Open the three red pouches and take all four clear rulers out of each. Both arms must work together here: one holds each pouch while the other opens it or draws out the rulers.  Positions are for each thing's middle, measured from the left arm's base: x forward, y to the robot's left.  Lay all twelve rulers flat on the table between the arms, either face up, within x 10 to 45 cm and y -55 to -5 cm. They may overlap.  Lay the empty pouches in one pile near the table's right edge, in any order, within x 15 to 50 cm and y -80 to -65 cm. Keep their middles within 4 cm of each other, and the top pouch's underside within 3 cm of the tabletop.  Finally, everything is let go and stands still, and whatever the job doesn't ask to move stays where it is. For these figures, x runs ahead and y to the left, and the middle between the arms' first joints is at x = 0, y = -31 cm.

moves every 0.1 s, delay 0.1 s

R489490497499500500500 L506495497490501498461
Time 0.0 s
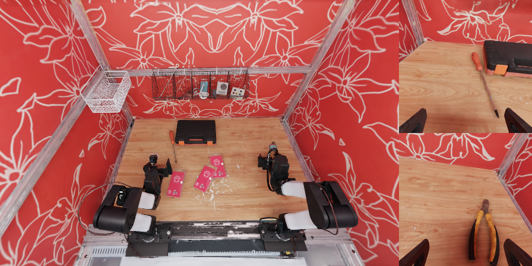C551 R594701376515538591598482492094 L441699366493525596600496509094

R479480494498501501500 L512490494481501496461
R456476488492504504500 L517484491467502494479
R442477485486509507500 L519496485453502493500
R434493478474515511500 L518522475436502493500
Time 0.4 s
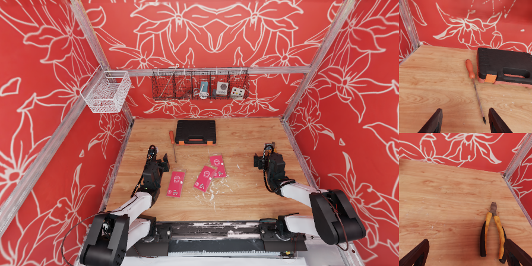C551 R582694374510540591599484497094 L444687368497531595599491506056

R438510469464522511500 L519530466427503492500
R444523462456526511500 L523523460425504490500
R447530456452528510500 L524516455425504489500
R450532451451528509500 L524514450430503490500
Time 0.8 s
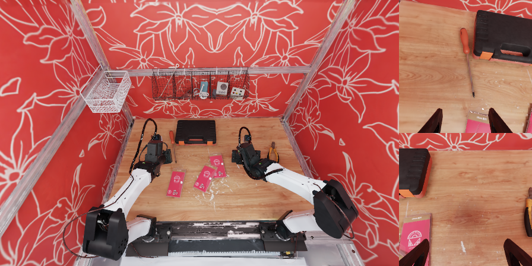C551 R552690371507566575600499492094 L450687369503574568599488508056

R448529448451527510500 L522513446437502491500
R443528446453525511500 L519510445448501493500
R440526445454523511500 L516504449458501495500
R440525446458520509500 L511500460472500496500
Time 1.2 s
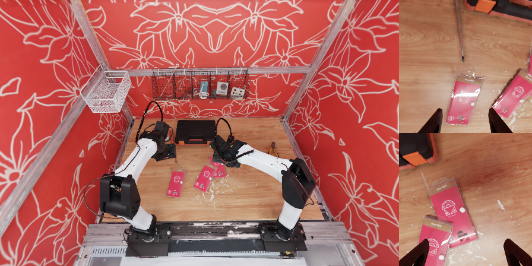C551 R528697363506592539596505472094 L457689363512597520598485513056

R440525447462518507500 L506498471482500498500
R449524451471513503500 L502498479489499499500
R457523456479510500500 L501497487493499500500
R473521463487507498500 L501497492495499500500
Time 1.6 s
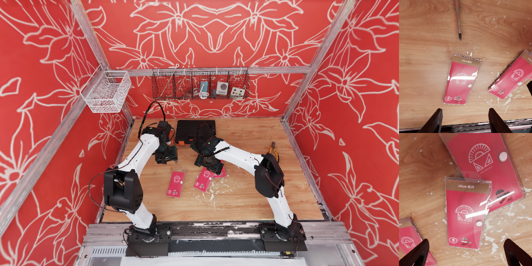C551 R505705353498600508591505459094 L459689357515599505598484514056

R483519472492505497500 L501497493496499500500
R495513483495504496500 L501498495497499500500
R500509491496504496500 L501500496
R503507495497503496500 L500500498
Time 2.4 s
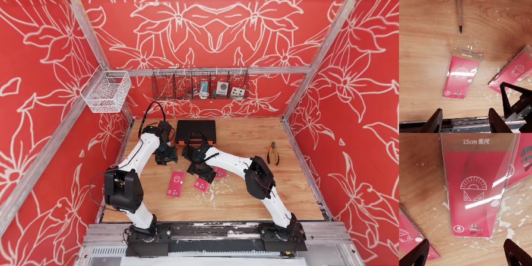C551 R498710344498600500589502454094 L460688355515599501598485516056

R504502497499501497500
R504501497
R503500498
R503500499
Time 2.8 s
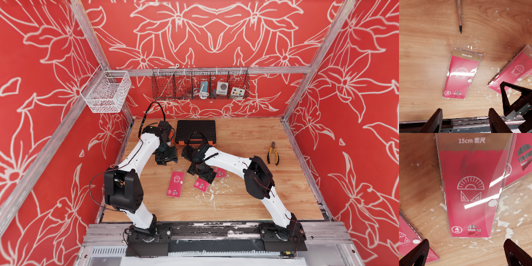C551 R499710344500600499588500453094 L460688355515599501598485516056

R502500500
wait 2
R501507499500500499500
R502513498500500498500
R502520496500500497500
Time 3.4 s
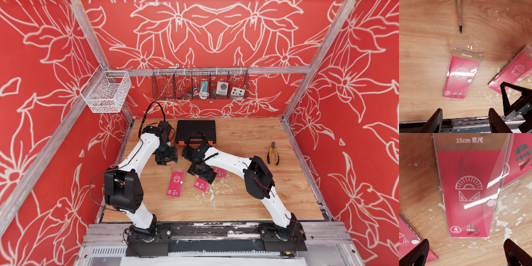C551 R499710344501600499588499453094 L460688355515599501598485516056

R501525495500500497500
R499522496
R498518498502500498500
R497511501
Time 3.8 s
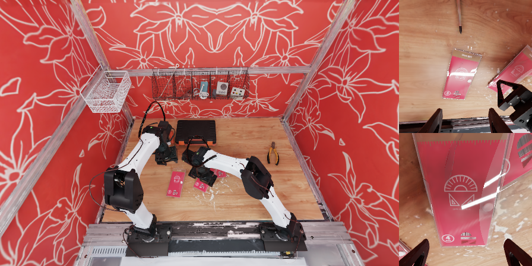C551 R500716342504600497588495453094 L460688355515599501598485516056

R497507502
R498506502
R499505502
R499505502
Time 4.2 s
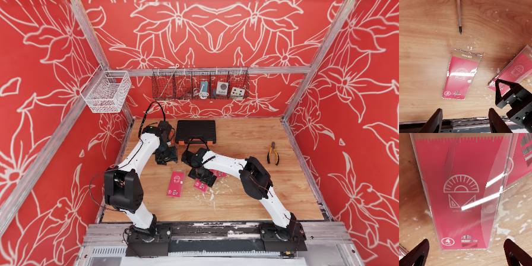C551 R500717342505600498588495452094 L460688355515599501598485516056

R499505501
R499504500
R500504500
R500502500
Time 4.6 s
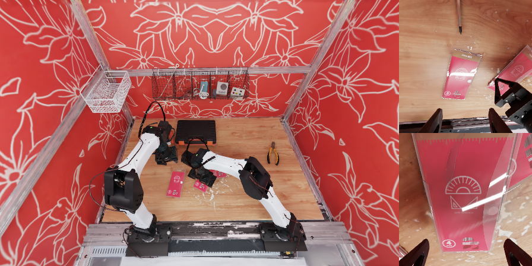C551 R500718342504600499588496453094 L460688355515599501598485516056

hold
hold
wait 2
R499504501500500501500
R497508502
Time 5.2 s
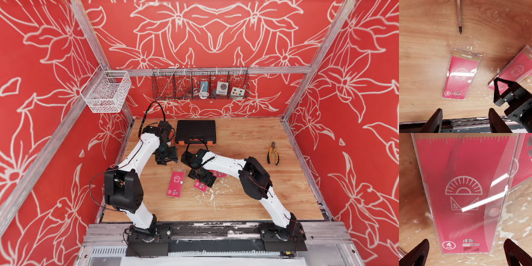C551 R499718342505600499588496453094 L460688355515599501598485516056

R498509501
R499509501
R500508500
R500506500
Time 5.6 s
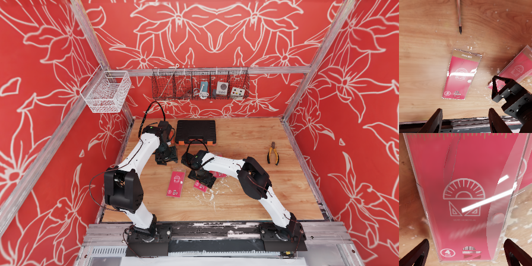C551 R500721342505600499588495453094 L460688355515599501598485516056

R499504500
R500502500
hold
hold
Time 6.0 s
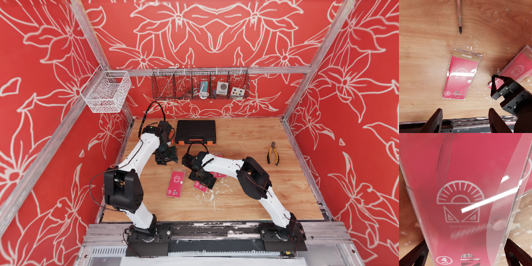C551 R500723342505600499588495453094 L460688355515599501598485516056

R498498501
R498498501
R498498501
R499498501
R499498500
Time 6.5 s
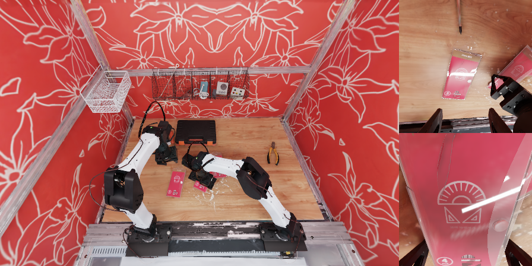C551 R500723342504600500588496453094 L460688355515599501598485516056

R500498500
R500498499
R500498500
R500498499
R500498499
R500498499
hold
hold
R500498499
R499498499
R500498500
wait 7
R500498500500500500460
R500498500500500500460
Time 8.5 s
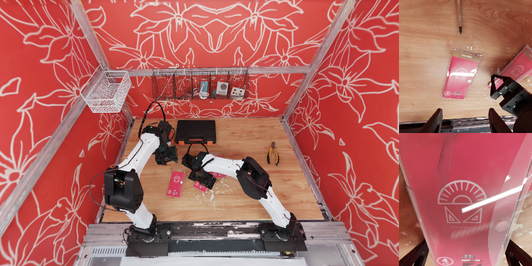C551 R500723342504600499588496453090 L460688355515599501598485516056

R500498500500500500460
R500499500500500500460
R499499500500500500460
R502487501500496502490 L512503501501500493500
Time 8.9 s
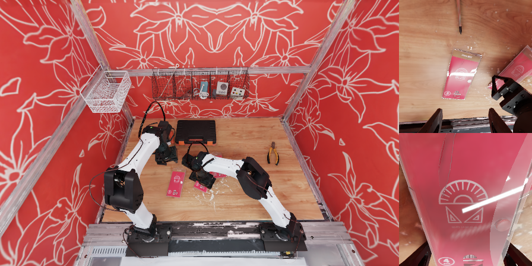C551 R500723342504600499588496453085 L460688355515599501598485516056

R505475502500492504490 L523504503502500486500
R511465504501480510490 L538507505503500472500
R517461507502470516490 L548508505505500461500
R523466510503462519490 L554506506507500452500
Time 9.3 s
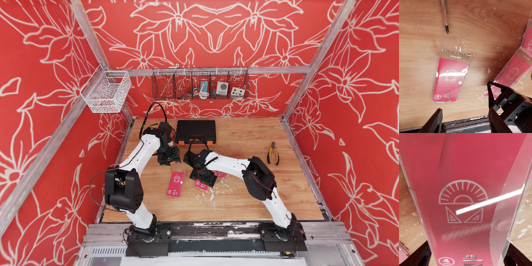C551 R502715341499600499593501462085 L466691355529596502595472515056

R519470514504457523490 L556499510510499447500
R517475515505459521490 L558493515512499443500
R517476515504463519490 L560489517514500441500
R515480513504474514490 L565487519514500445500
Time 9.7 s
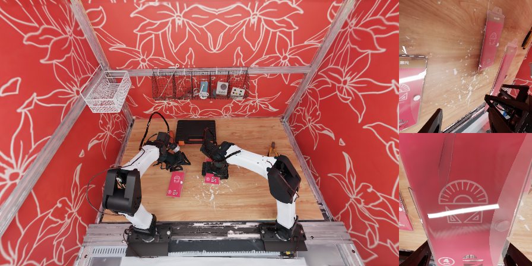C551 R513704344482598496598518495085 L480698355568573506572432517056

R513483511503483509490 L569486521514501450500
R507492505502489505490 L569486521513502464500
R501498501500493503490 L568489519511502474500
R497502501500496503490 L557489515509501482500
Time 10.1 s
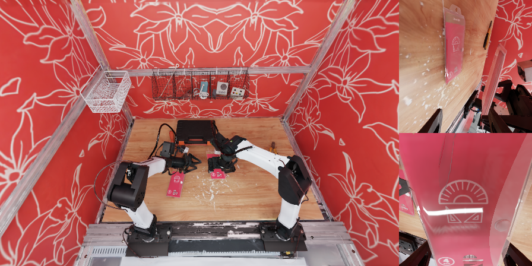C551 R518698347474597496596526511085 L498701359590543512541410513056

R497502502500498503490 L543488513507500488500
R491502503501497504490 L524486512507499492500
R485500502502496506490 L515485509507499494500
R482500500501495507490 L511485507508500495500
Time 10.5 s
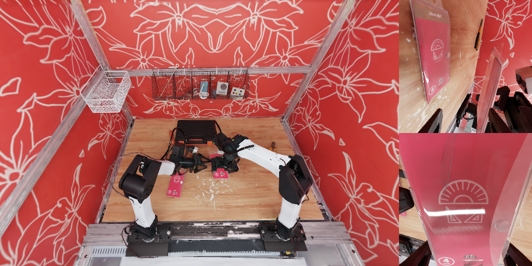C551 R523699348479598495597522509085 L509702361593535512533407513056

R481499499501495508490 L510486506508501495500
R481499499500495508490 L510486505508501496500
R481499498500495508490 L510486504508502496500
R481499498500495508490 L509486504508502496500
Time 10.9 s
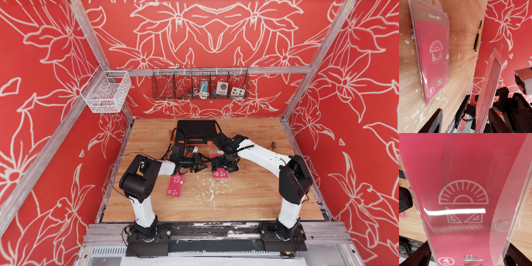C551 R523699348479598496597521509085 L509702362593535513533407514056

R481499498500495508490 L509486504508502496500
R481499498500495508490 L502484503508502496500
R481499498500495508490 L494482502508502496500
R482499498500495508490 L487480500508502496505
R482499498500495507490 L480477499508502496505
R486500496499496505490 L481478495507503496508
